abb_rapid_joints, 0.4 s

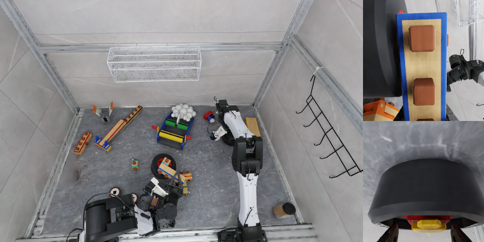R joints 3 138 122 -66 29 -102, 499 -364 55, 12 -49 -87, 98 22 1, 56. L joints -76 116 37 73 -63 -77, 243 -37 108, 97 -22 -5, -2 -31 95, 31. Camera -67 -30 912, 61 -4 -79, -5 -100 2
T_ROB_R: MoveAbsJ [2.9,138.4,121.6,-66.2,29.4,-102.0], vmax, fine, tool0;
T_ROB_R: g_MoveTo 56.5;
T_ROB_L: MoveAbsJ [-76.1,116.0,36.9,72.6,-62.8,-77.5], vmax, fine, tool0;
T_ROB_L: g_MoveTo 31.3;

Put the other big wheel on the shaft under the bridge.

T_ROB_R: MoveAbsJ [2.6,139.1,120.6,-64.6,29.2,-102.6], vmax, fine, tool0;
T_ROB_R: g_MoveTo 57.7;
T_ROB_L: g_MoveTo 0.0;
